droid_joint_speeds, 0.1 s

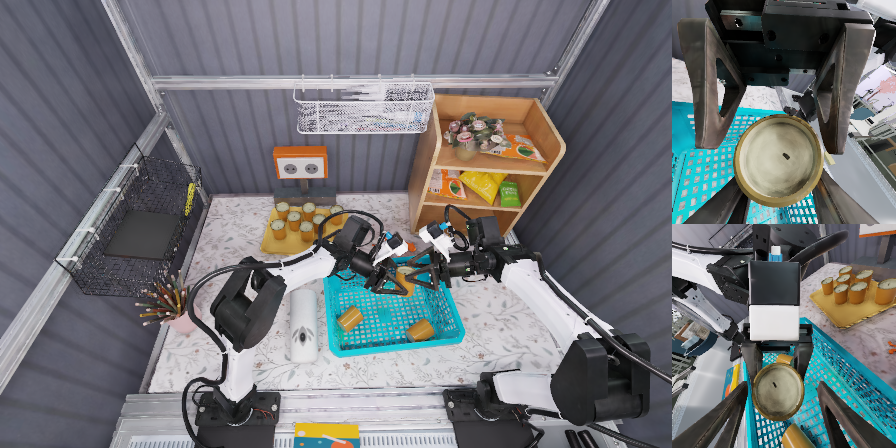R joints 5 76 56 -42 -65 -29, 260 -125 223, 11 92 -37, 84 -29 -46, 72. L joints -40 112 77 -10 71 11, 237 -107 186, -43 -87 -25, -83 26 50, 49. Camera -123 60 873, 63 0 -77, -2 -100 -1

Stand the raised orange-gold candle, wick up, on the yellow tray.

[-0.34, 0.15, 0.34, -0.91, -0.09, -0.76, 0.20, 0.13, -0.04, 0.07, -0.31, 0.01, 0.26, 0.93]
